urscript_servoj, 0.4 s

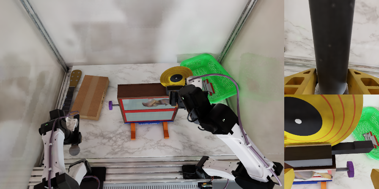R joints 45 70 96 -70 35 29, 265 -183 388, 82 -1 -57, -1 -100 -1, 92. L joints 23 61 49 -74 -1 17, 148 365 125, 6 3 -100, 9 -100 -3, 33. Camera -104 1 986, 52 0 -85, -2 -100 -1
servoj([0.7918, 1.2158, 1.6739, -1.2133, 0.6186, 0.5110]) # right
rq_move(2) # right
servoj([0.4055, 1.0613, 0.8607, -1.2994, -0.0118, 0.2898]) # left
rq_move(164) # left

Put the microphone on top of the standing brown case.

servoj([0.4170, 1.1025, 1.7114, -1.2691, 0.2676, 0.2372]) # right
rq_move(0) # right
servoj([0.2903, 1.0160, 0.9911, -1.3102, -0.0968, 0.4027]) # left
rq_move(201) # left
